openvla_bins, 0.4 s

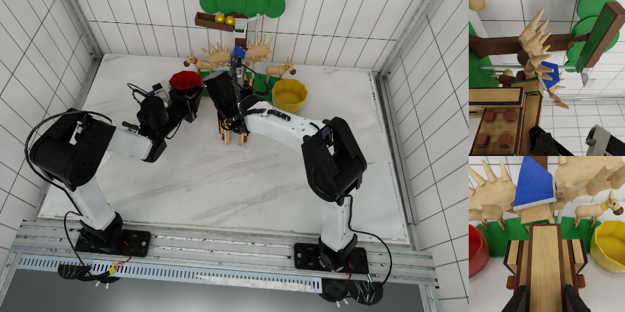R 8 -204 866, 12 -53 84, 99 11 -7, 31. L -104 -199 848, 58 -71 39, -1 -48 -88, 0. Camera 847, 1 -48 -88

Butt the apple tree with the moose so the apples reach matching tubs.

128 128 128 128 128 128 0 128 128 128 128 128 128 0
